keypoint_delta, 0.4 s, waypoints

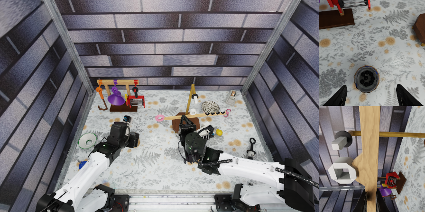R 110 608 417, -9 7 99, 4 100 -7, 14. L -150 755 415, 21 69 69, 97 -4 -25, 73. Camera 893, 0 78 63, 100 0 0

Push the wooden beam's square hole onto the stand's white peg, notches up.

R507487512519498499515470503 L500500500505499499496500501
